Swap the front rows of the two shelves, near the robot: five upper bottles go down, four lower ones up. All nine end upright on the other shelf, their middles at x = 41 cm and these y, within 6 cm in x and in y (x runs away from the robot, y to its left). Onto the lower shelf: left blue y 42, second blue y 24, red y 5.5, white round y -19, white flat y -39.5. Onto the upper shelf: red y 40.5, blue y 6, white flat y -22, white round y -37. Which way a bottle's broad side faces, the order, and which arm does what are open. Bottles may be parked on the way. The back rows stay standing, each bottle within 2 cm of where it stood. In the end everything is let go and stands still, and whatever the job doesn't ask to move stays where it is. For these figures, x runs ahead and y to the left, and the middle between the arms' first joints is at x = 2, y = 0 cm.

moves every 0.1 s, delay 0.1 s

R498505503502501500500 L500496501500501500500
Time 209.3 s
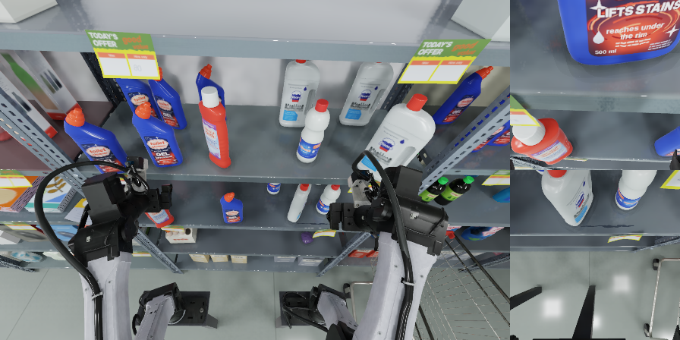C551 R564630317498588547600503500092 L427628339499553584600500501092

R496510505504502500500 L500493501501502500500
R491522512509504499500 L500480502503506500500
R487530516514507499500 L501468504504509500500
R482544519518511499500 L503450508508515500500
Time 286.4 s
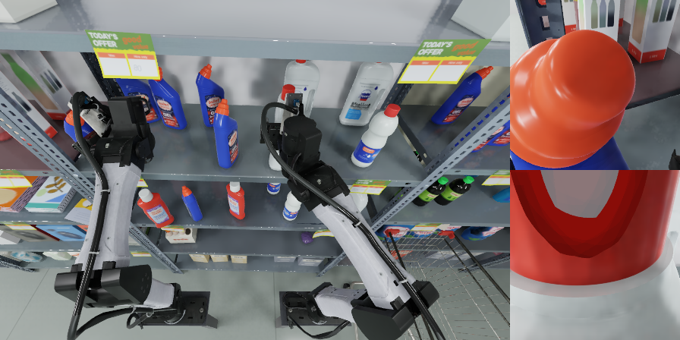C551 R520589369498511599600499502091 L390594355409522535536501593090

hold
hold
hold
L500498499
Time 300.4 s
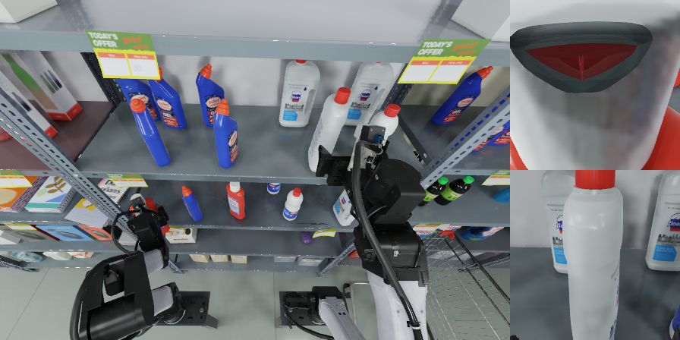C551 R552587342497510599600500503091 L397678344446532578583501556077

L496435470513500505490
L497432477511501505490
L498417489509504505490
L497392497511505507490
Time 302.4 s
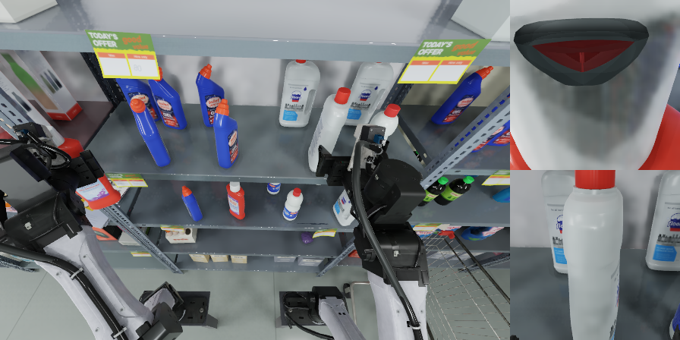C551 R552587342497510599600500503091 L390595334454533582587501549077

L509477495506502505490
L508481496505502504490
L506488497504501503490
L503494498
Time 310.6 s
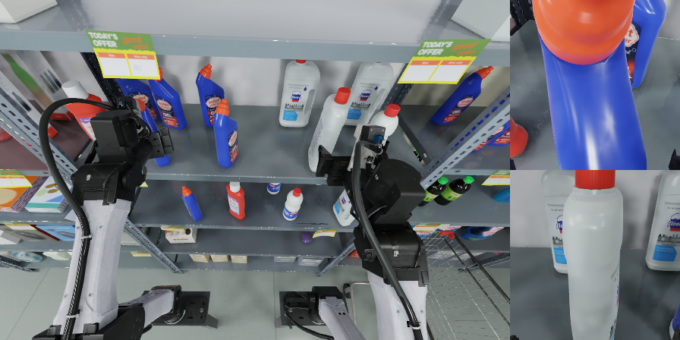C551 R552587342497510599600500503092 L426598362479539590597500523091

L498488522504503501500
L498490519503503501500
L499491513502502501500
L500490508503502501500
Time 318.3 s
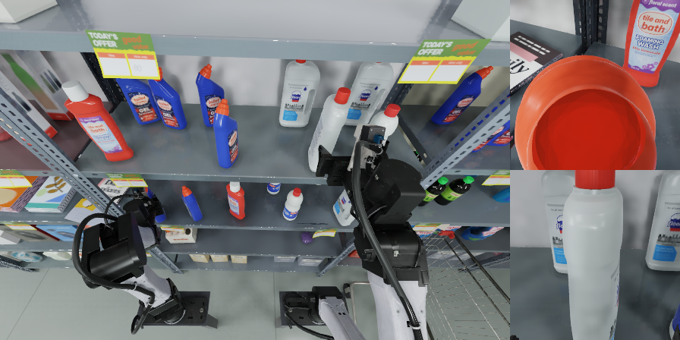C551 R552587342497510599600500503092 L392686365465537586593499538040

L490507512500493501490
L492507510501495502490
L493504509502496502490
L494504508501496502490
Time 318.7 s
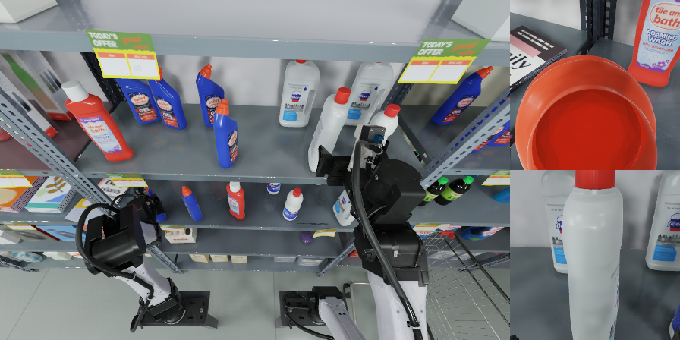C551 R552587342497510599600500503092 L391690366463538585591499540040

L495501507501496501490
L495500506500496501490
L496500506500496501490
L496499506500496501490
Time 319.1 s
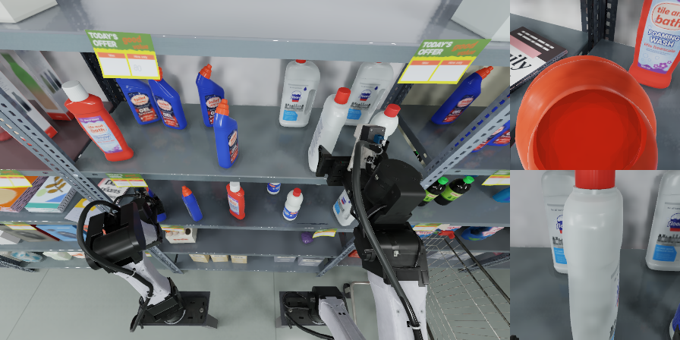C551 R552587342497510599600500503092 L391691367462537585591499541040

L496500506500497501490
L495499506500497501490
L496500504500497501490
L497499502
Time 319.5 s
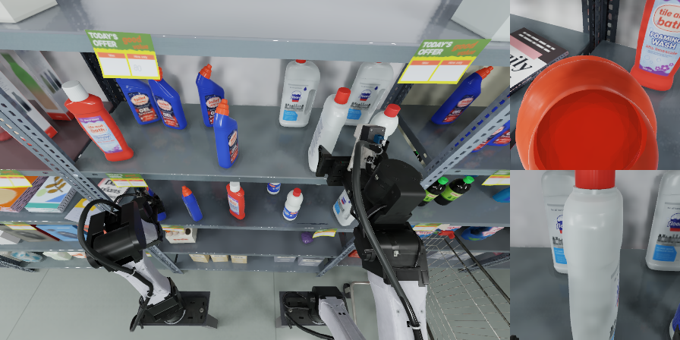C551 R552587342497510599600500503092 L390691368461536585591499542040

L498500501
L498499501
hold
hold
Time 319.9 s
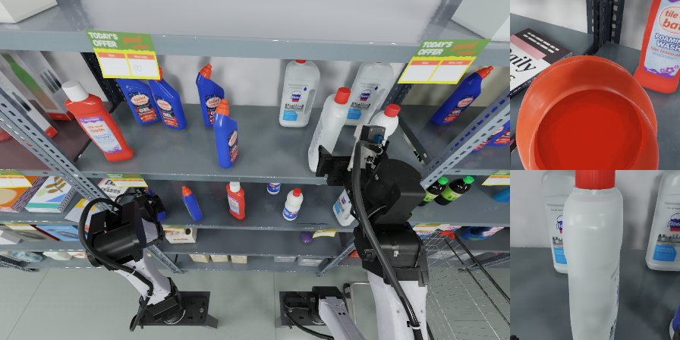C551 R552587342497510599600500503092 L390691368459536584590500544040

L500500500500501500540
L501499500500501500540
L501501498499501500540
L504512491496501498514
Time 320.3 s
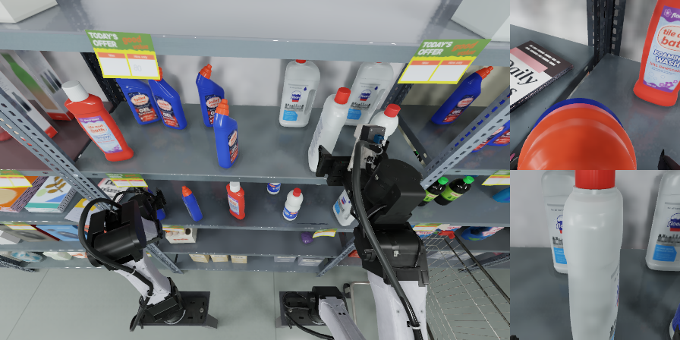C551 R552587342497510599600500503092 L388687370458532585590500544080

L507512486496501498509
L508512482496500498500
L511511473496500499500
L514509468
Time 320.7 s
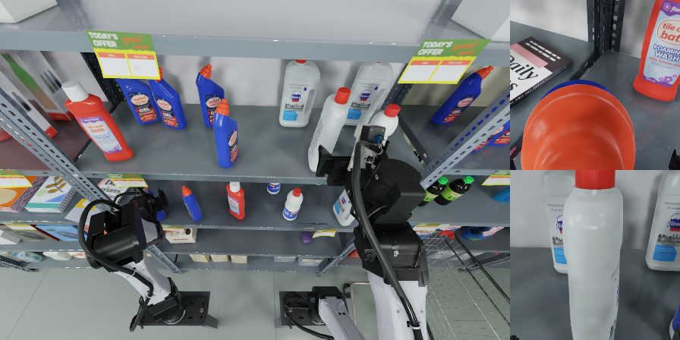C551 R552587342497510599600500503092 L390688368459534585590500544091

L517507462
L518507459
L518508460495500498500
L518509461493501497500
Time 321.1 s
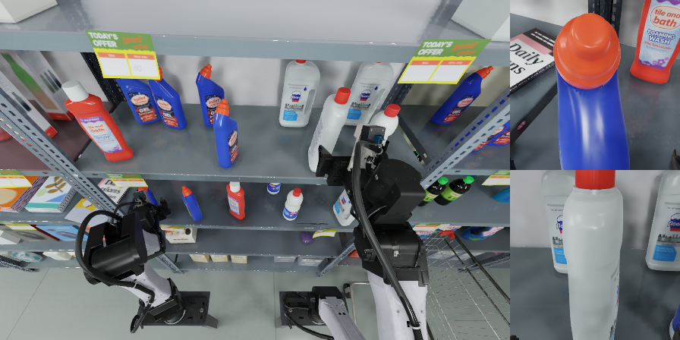C551 R552587342497510599600500503092 L395688357459534584590500544091

L514509469492501496500
L511509475492500496500
L507510484493500497500
L505510488495500498500
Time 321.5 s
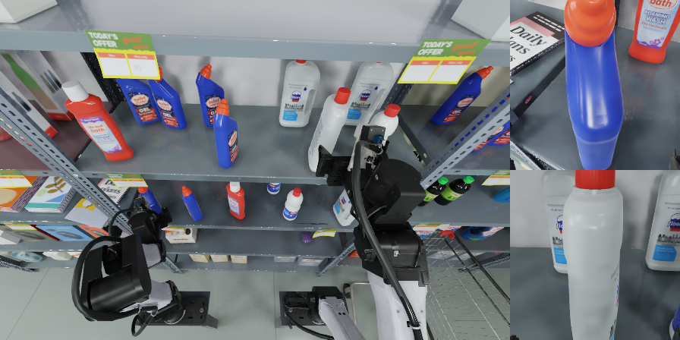C551 R552587342497510599600500503092 L399687349460540582590500544091

L504512491496500499500
L504513492496500499500
L504513492496500498500
L504514492496501498500
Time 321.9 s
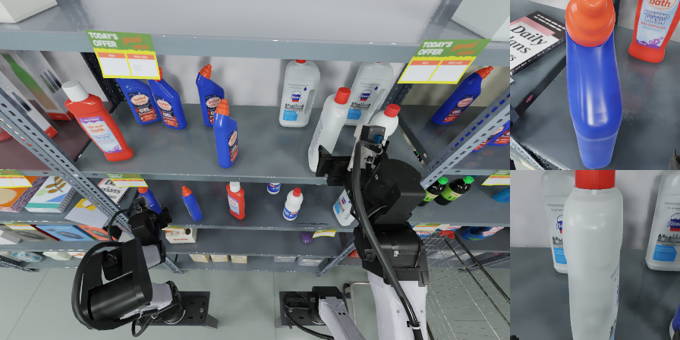C551 R552587342497510599600500503092 L399687349460540582590500544091

L504511493497501499500
L502508495
L501505498
L500503500
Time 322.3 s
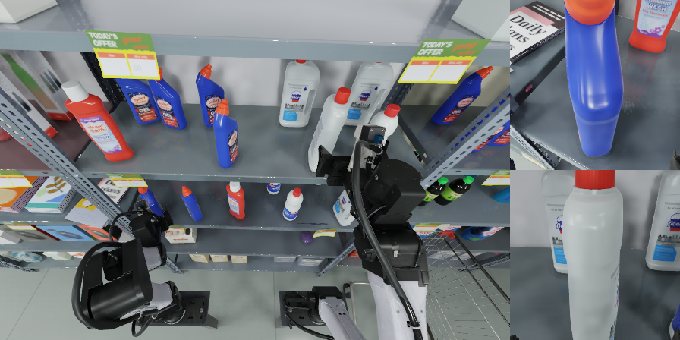C551 R552587342497510599600500503092 L400690347460543581590500544091

L500502500
hold
hold
hold
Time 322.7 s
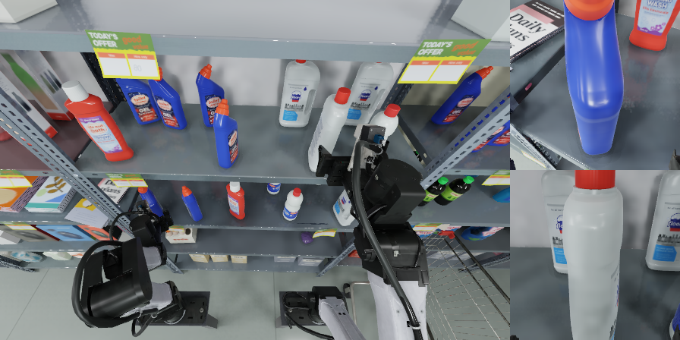C551 R552587342497510599600500503092 L400690347460543581590500544091

hold
hold
hold
hold
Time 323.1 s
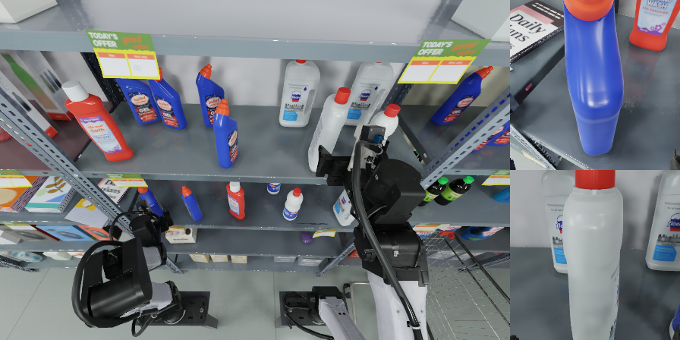C551 R552587342497510599600500503092 L400690347460543581590500544091

hold
hold
hold
hold
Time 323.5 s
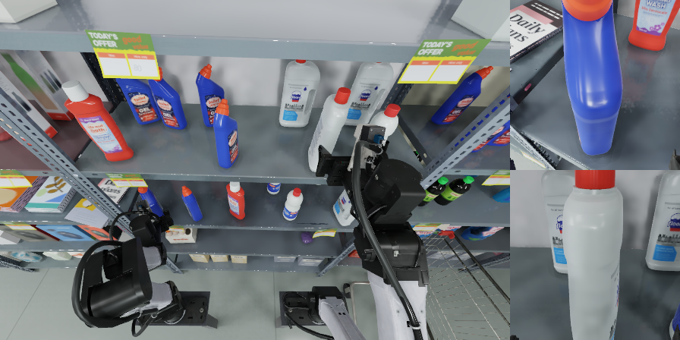C551 R552587342497510599600500503092 L400690347461543581590500543091

hold
hold
hold
hold
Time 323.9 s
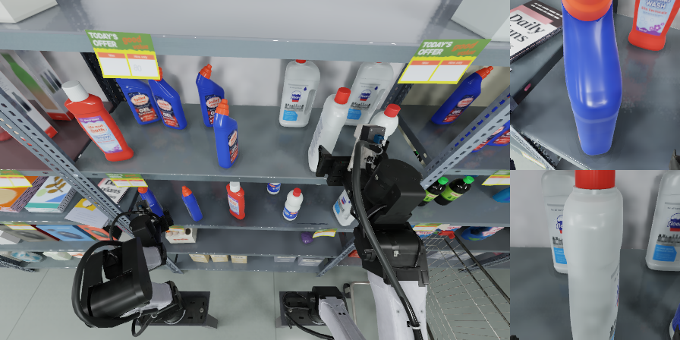C551 R552587342497510599600500503092 L400690347461543581590500543091

done
